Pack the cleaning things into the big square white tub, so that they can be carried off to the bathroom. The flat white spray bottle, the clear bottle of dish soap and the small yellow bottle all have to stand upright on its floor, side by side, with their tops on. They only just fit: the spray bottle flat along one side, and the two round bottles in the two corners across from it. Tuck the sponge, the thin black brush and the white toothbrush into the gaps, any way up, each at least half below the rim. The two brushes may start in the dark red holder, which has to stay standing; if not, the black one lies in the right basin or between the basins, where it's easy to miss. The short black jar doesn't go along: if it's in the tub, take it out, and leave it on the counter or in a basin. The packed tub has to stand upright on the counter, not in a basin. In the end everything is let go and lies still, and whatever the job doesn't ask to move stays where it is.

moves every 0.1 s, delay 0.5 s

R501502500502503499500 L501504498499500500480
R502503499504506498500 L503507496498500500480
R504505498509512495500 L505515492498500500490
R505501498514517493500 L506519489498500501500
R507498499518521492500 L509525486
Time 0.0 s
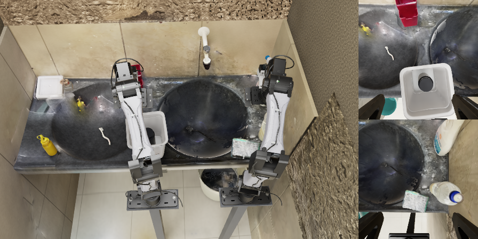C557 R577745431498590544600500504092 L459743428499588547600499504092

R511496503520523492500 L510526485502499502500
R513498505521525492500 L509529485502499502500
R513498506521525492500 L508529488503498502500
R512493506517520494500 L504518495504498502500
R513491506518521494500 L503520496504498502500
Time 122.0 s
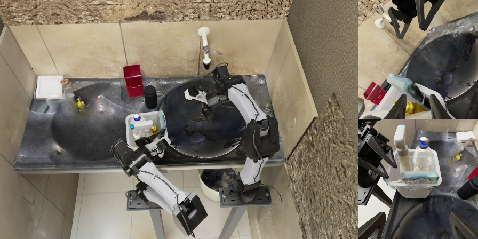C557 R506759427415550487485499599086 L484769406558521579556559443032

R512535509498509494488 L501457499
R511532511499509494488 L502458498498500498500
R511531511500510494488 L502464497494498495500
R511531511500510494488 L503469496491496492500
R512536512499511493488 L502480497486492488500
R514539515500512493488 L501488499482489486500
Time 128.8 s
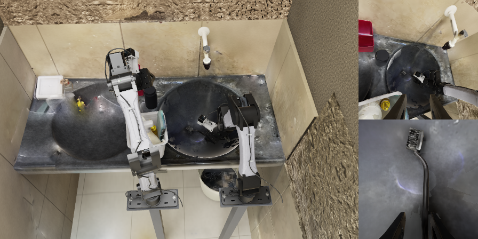C557 R536853452461589525559504581034 L473727443541563566586450494033

R490503514504499501500
R490504513504499501500
R489504512503499501500
R490502512503499501500
R491499512503499501500
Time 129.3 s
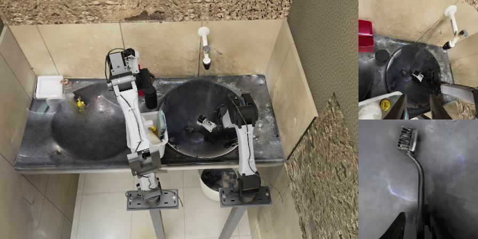C557 R535857454460588526560503580034 L473727443541563566586450494033

R492497511504499501500
R493496511503498500500
R493497510503498500500
R493497509503498500500
R494498506
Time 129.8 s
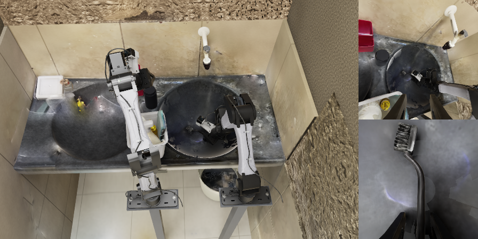C557 R534859455460588526560503580034 L473727443541563566586450494033

R497500502
R499500502
R500500502
R500499502
hold
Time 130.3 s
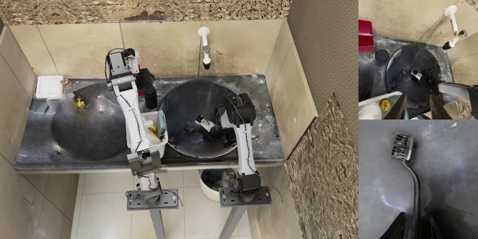C557 R533859457459587528559502581034 L473727443541563566586450494033

hold
R500500501500500500494
R500500501500500500494
R500500500500500500488
R500500499500500500488
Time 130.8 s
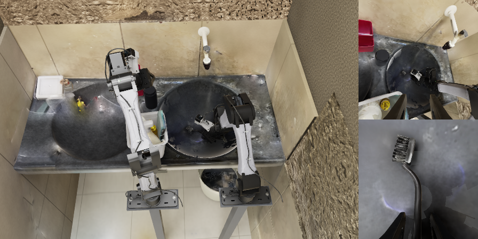C557 R533859457460587528559501581034 L473727443541563566586450494033

R500500499500500500488
R500500499500500500490
R500500499500500500492
R500500499500500500494
R500500499500500500495
R500500499500500500495
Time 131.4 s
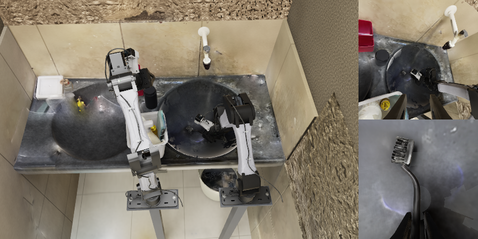C557 R533859458459587529559501581014 L473727443541563566586450494033

R500501498499500500495
R500501498499500500504
hold
hold
hold
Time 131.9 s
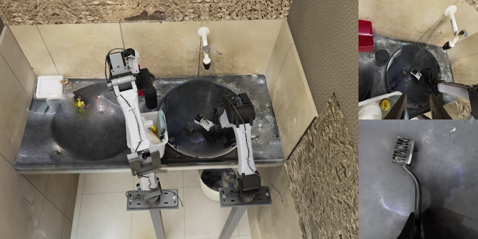C557 R533859458460587529559501581008 L473727443541563566586450494033

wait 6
R500492499
R500484499
R500465499
R500446500
R495426501503499505500
R489418502505498510500
R482422495503496516500
R476427489501495521500
R472429486501495524500
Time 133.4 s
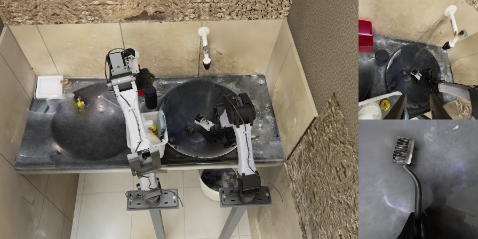C557 R533854456460588526559503581008 L473727443541563566586450494033

R469427485501495526500
R466424487502495527500
R463421488503494527500
R459421486503493528500
R459421485503493528500
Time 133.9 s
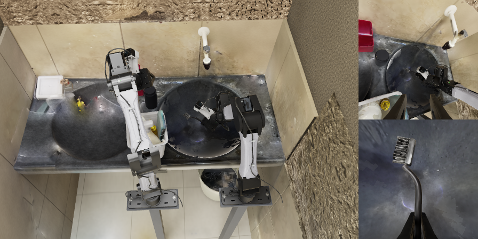C557 R527827458446578532555504583008 L473727443541563566586450494033

R459421487504493529500
R460418490506494529500
R461417491508494529500
R462415491509494529500
R474433494508495522500
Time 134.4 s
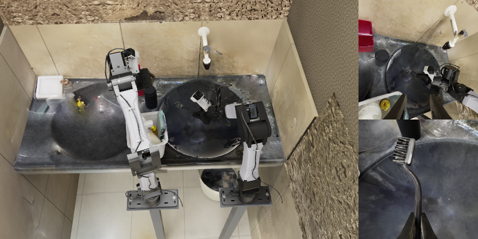C557 R514803455425559530547516587008 L473727443541563566586450494033

R479437495508496519500
R482439495508496518500
R479433494509496520500
R477427493511495521500
R480427493511496520500
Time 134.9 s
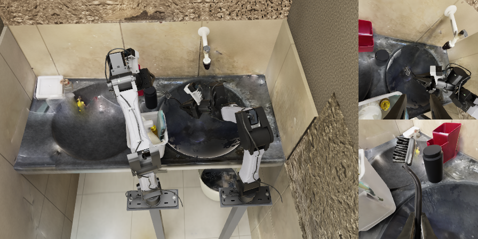C557 R499782452410534527536526590008 L473727443541563566586450494033

R484429494511496519500
R491440496511497515500
R496448498511498512500
R499456499511499509500
R500460499510499507500
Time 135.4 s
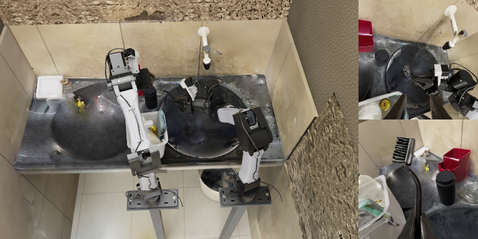C557 R491771451405518524529531591008 L473727443541563566586450494033

R500462499510499506500
R500463498510499506500
R500466498509499505500
R501475498507499504500
R500488499504500502500
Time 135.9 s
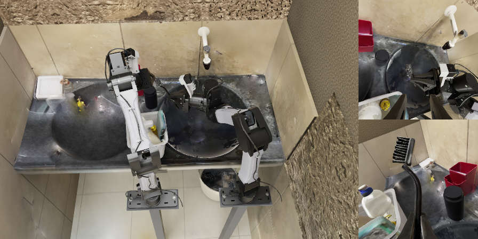C557 R488765451403510523526532591008 L473727443541563566586450494033

hold
R500505501
R500505501
R500505501
R500505501
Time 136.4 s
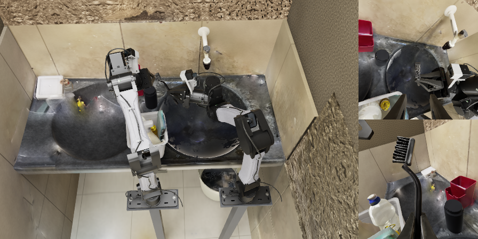C557 R488755450403502523523524594008 L473727443541563566586450494033

R500505501
R500505501
R500505501
R501505501
R501505501
R501505500 L503505505500500500505
R501505500 L507509511500500499505
R500505500 L511514518
R500505500 L511512522
R500505500 L508509523504498501500
R500504500 L503507522504497502500
R500504500 L499504519504496503500
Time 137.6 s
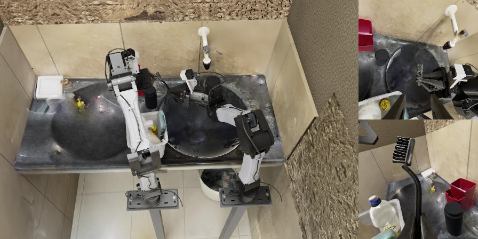C557 R488754450403502523523524594008 L474729443542564564586448495037

R500504500 L498503517504496503500
R500503500 L498504516503497503500
R500503500 L499505515503497504500
L499505515503497504500
L499507516502497504500
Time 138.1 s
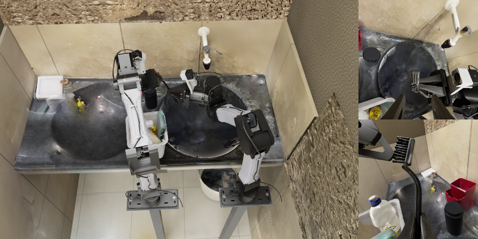C557 R488755450403502523523524594008 L479734448546563563584445493037

L498506515502497504500
L497505514502497504500
L496505513502497503500
L495505511501497503500
L495504510501498503500
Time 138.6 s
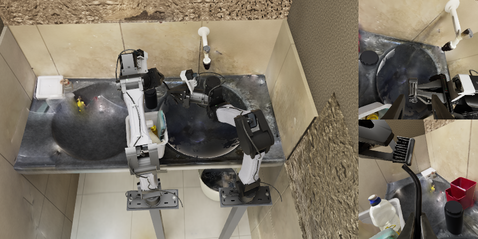C557 R488755450403503523523525594008 L481736451546562564584445493037

L495503510501498504500
L495503510501498504500
L496502508501498503500
L497499505502499502500
L498497503
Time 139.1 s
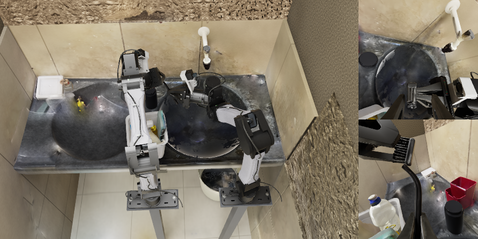C557 R488755450403503523523525594008 L481736452545562564584445493037

L500497501
hold
hold
hold
hold
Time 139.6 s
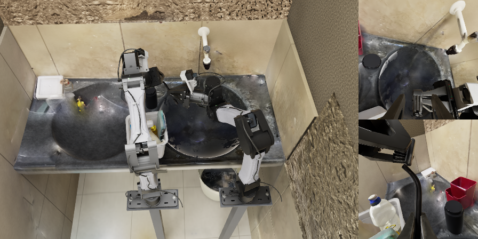C557 R488755450403503523523525594008 L480738454543563565585448495037

hold
L500499500500500500494
L500499499500500500494
L500499500500500500488
L500499499500500500488
L500499499500500500488
L500499499500500500488
L500499500500500500490
